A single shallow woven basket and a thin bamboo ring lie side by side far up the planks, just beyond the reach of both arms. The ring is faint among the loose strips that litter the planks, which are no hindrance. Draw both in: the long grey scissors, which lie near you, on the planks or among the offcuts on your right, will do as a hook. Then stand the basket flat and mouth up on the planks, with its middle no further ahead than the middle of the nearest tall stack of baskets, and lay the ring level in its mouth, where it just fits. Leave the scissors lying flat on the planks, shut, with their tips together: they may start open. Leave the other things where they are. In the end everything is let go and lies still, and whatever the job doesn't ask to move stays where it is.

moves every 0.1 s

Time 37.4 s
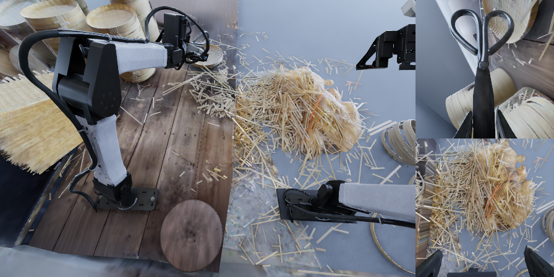C561 R598566334504586550600499495092 L466598417491538592465585461025

L483508506510505491490
L488526503505505494490
L493533502501505495490
L497535502499504496490
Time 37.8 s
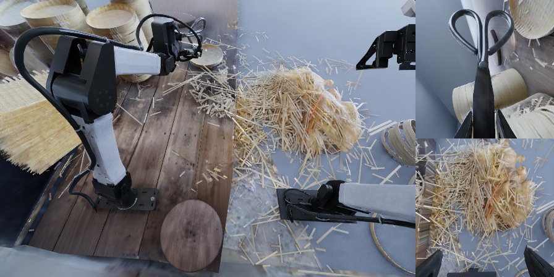C561 R598566334504586550600499495092 L461594421497522597474594478025

L497540501496503498490
L497543499495502500490
L496540498495501501490
L496537498495501501490
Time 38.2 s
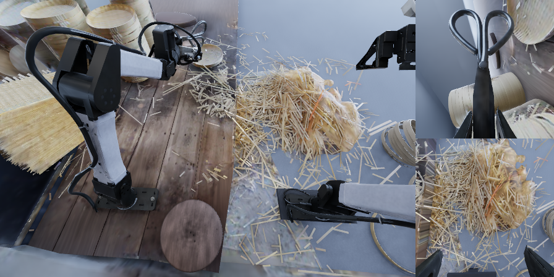C561 R598566334504586550600499495092 L461599422500521598477595480025

L495535498495501501490
L495535498496501501490
L495534498496500501490
L495533497495500501490
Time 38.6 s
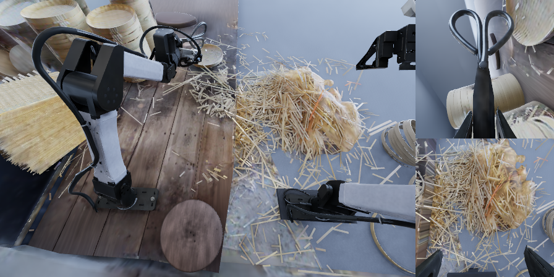C561 R598566334504586550600499495092 L461601423500519598477596481025

L495530496494500501490
L495527496495500502490
L495525496495500502490
L495525496495500502490
L495525496495500502490
L495525496495500502490
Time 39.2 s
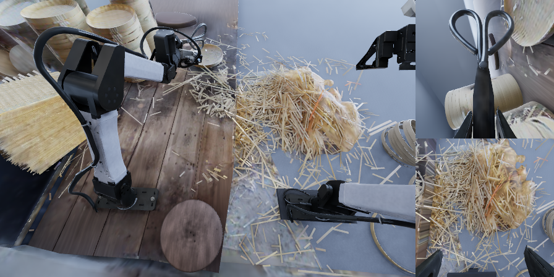C561 R598566334504586550600499495092 L461602423500520598478596481025

L495525496495500502490
L496522497496500501490
L498515498
L500506499
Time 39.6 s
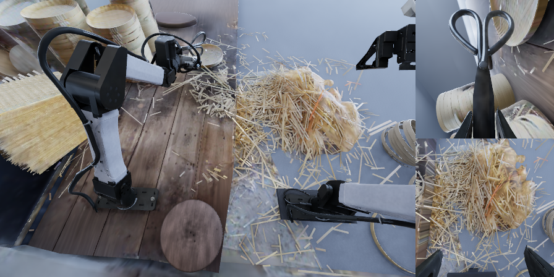C561 R598566334504586550600499495092 L460608421500525597476594476025

hold
hold
hold
hold
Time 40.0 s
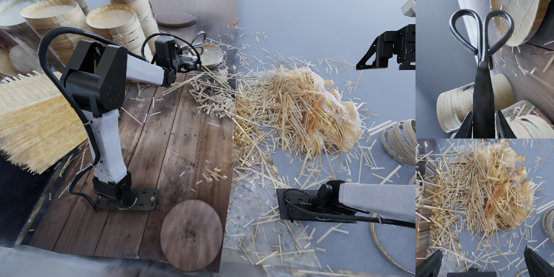C561 R598566334504586550600499495092 L460608422500524597477594476025

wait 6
L505501505500501500490
L511503509500502500490
L518505516500504500490
L525503521500505499490
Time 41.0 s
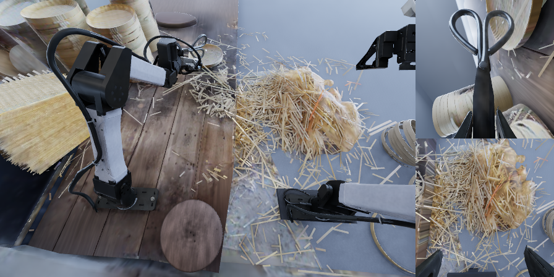C561 R598566334504586550600499495092 L461612424501526597476594475025

L526502520501505499490
L524502517502504499490
L520508511502504499490
L517513507502503499490
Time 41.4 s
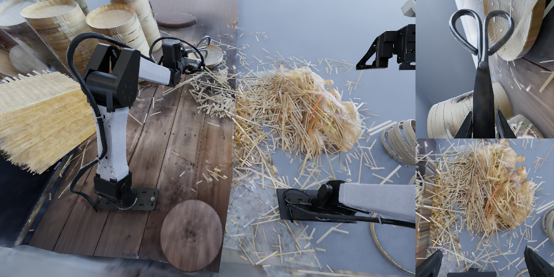C561 R598566334504586550600499495092 L464616428503525597477594476025

L514517505
L512523503
L510526497498502502490
L508528492496501503490
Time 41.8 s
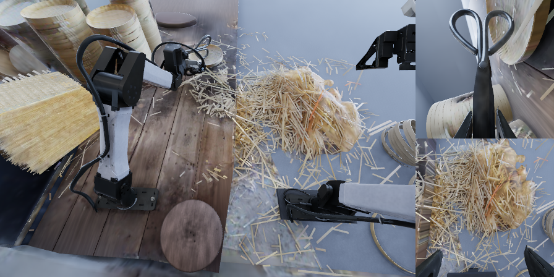C561 R598566334504586550600499495092 L465618429504521598479596480025

L503527482495499504490
L500526473493498505490
L497524465491497506490
L494519461490496508490
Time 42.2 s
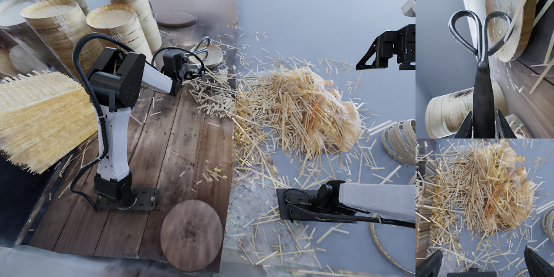C561 R598566334504586550600499495092 L464619425503520598482597481025

L492518459490495510490
L490516458489493511490
L489514457487492513490
L488512455486491514490
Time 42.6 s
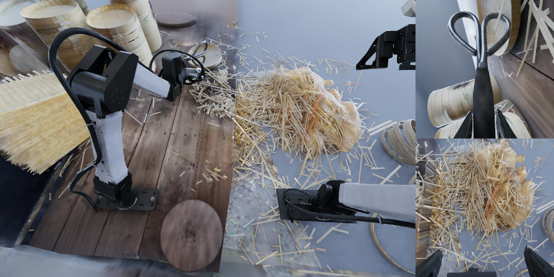C561 R598566334504586550600499495092 L463617412497526596481595474025

L484512455486491515490
L481512455486492515490
L477513456487494515490
L474515456487496515490
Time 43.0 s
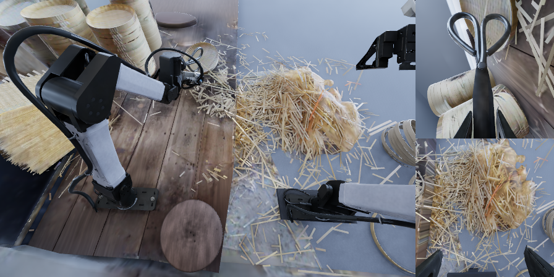C561 R598566334504586550600499495092 L460614400490533594478591465025

L474515457487497515490
L474516457487498516490
L474517457486499516490
L473517457486499516490
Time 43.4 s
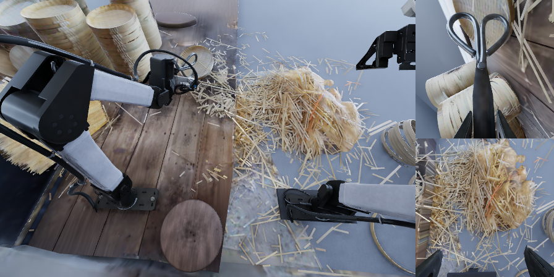C561 R598566334504586550600499495092 L454611389487539591475588459025

L474517457486500516490
L474518457486500516490
L476515461486500516490
L478511465487500515490
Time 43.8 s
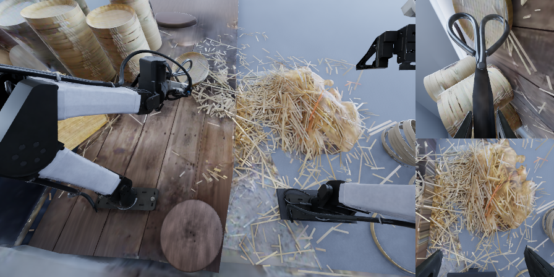C561 R598566334504586550600499495092 L449608378486544589471584454025

L482501473489501514490
L484494479490500513490
L488483486493500511490
L492472493496500509490
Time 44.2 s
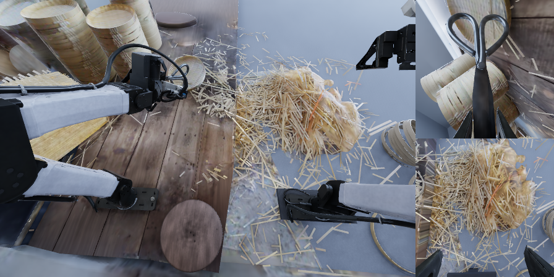C561 R598566334504586550600499495092 L447605372484550585467578447025

L493465495500499506490
L494458495505497503490
L493457490511494499490
L494455486515491495490
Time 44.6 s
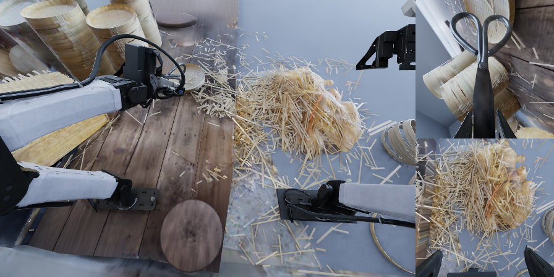C561 R598566334504586550600499495092 L445598369482549585467579448025

L494460484516490493490
L494472482515489493490
L493486486509491496490
L493494491504493499490
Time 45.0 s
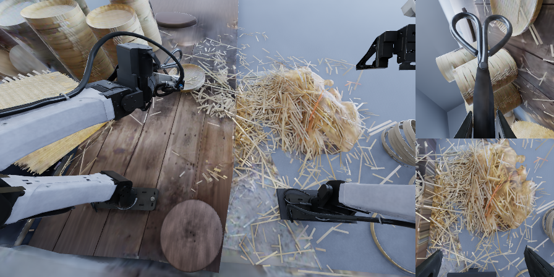C561 R598566334504586550600499495092 L445590366479538590476587457025

L494494495502495501490
L496493496502496501490
L497493496502497501490
L497493496502498501490
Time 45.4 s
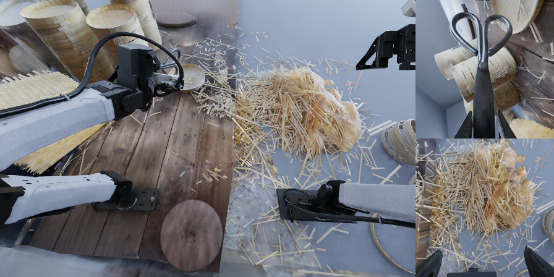C561 R598566334504586550600499495092 L444590366477538590477587457025

L497494496502498502490
L498494496502498502490
L498493496502498502490
L498493496502498502490
L498493496
L498493496
L498493496
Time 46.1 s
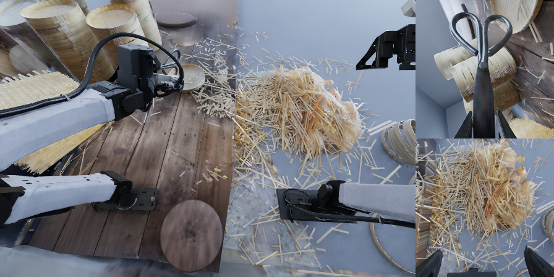C561 R598566334504586550600499495092 L444590365477538590477587457025

L498493496
L497493497
L497496498
L498498499
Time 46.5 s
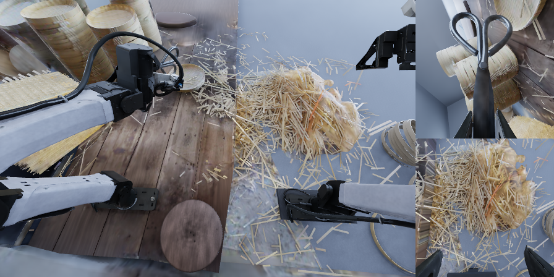C561 R598566334504586550600499495092 L444589365475536590477588458025

hold
hold
hold
L501503496499499496490
L502507493499497492490
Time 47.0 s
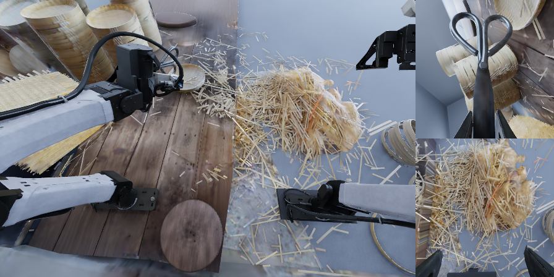C561 R598566334504586550600499495092 L444589364475537590478588458025

L504511489500494486490
L505515487500491481490
L504517485500489477490
L503518484501487474490
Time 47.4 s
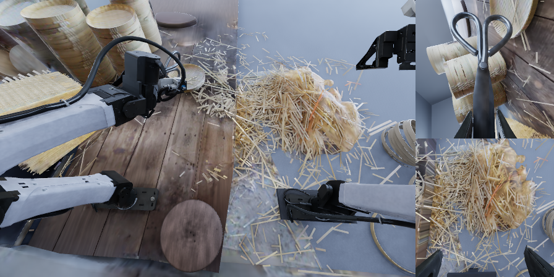C561 R598566334504586550600499495092 L447594360476541588495590456025

L503516484502486473490
L503516484502486473490
L503517484501485473490
L502517484501485473490
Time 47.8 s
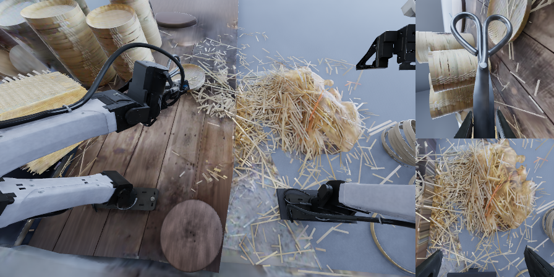C561 R598566334504586550600499495092 L449599354477547585522588458025

L502517484501485473490
L502516484502485473490
L502517484501485473490
L502518484501485473490
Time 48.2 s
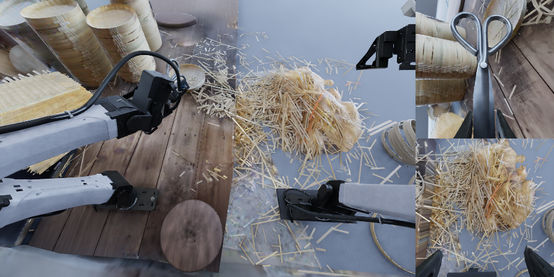C561 R598566334504586550600499495092 L451604349479551583548579463025

L502518484501484474490
L503518483500485474490
L503518483500485474490
L502518484500485474490
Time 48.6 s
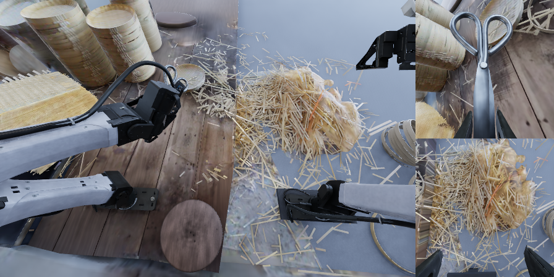C561 R598566334504586550600499495092 L453609345482555582568567470025

L503519484500485474490
L503520483499486475490
L503521483499486475490
L503520483499486476490
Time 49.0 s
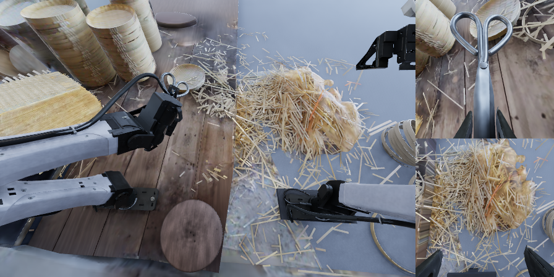C561 R598566334504586550600499495092 L456615339488559580588544481025

L502520483499485476490
L503519484499485476490
L502519484499485476490
L502519485500486477490
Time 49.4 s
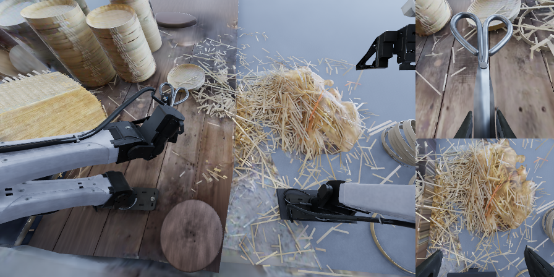C561 R598566334504586550600499495092 L459621333494561579598520492025

L501521487500487480490
L500523490500488483490
L497529493500491490490
L495534496499493496490
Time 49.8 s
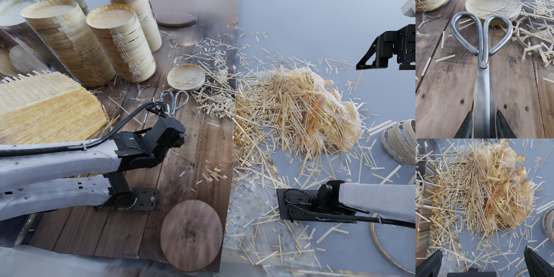C561 R598566334504586550600499495092 L461627330500560580600498501025

L492529497498496502490
L491527497498497504490
L493522499499498504490
L492523499499498506490
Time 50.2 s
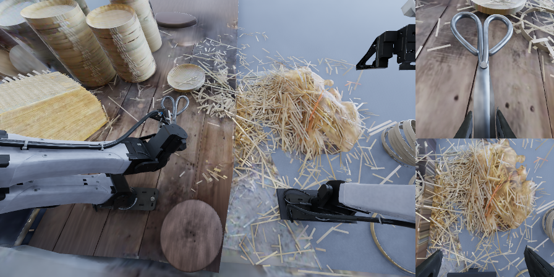C561 R598566334504586550600499495092 L462633330500561580600495504025

L490522498499499507490
L490517498499499507490
L491514498499499507490
L492514499499499506490
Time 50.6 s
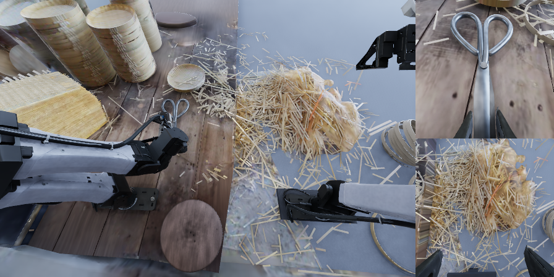C561 R598566334504586550600499495092 L461638330500561579600496504025

L492515499500499506490
L490516498499499507490
L489516497499499507490
L490512498499499507490
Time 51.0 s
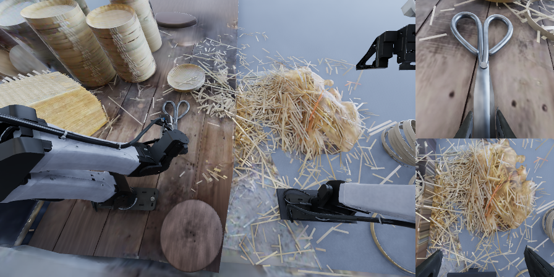C561 R598566334504586550600499495092 L461640330500561579600495504025

L491509498499499507490
L491507498499499506490
L491506498500499506490
L491507498500499506490
L491507498499499506490
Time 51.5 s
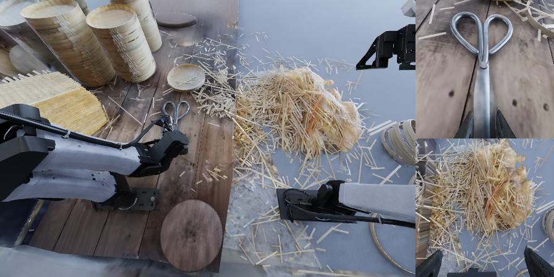C561 R598566334504586550600499495092 L461641330500561579600495504025

L491506499499499506490
L491506499499499507490
L491506499499499507490
L491506499499499506490
L491506499499499506490
L491506499499499507490
L491506499499499506490
L491506499499499506490
L491506499499499506490
L491506499499499507490
L491506499499499507490
L491506499499499506490
L492506499499499506490
L492506499499499506490
L492506499499499506490
L492506499499499506490
L492506499499499506490
L493505498499500505490
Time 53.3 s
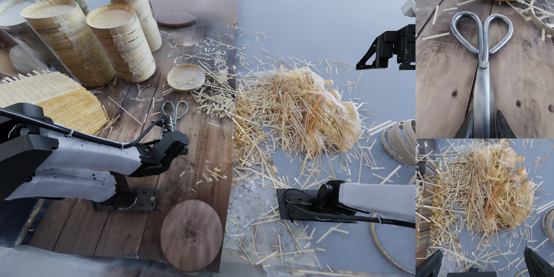C561 R598566334504586550600499495092 L460641330497561580600498505025

L496504498499500504490
L497504498499501503490
L497504498
L498504498
